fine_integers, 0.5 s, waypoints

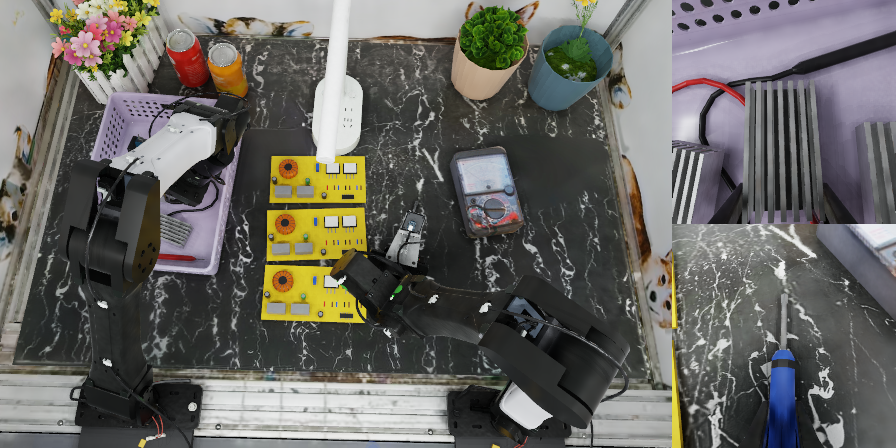R 280 -134 14, 73 -21 -65, -28 -96 0, 17. L 384 293 29, 1 59 -81, 98 -18 -12, 45. Camera -2 -3 895, 35 -1 -94, 2 -100 2
28045,-13352,1405,27248,-3969,12544,1680,38354,29316,2905,-20328,-16307,-5333,4451

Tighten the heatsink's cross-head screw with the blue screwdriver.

27369,-11648,7857,27123,-2125,13680,0,37474,25844,13236,-21993,-19634,-7952,0
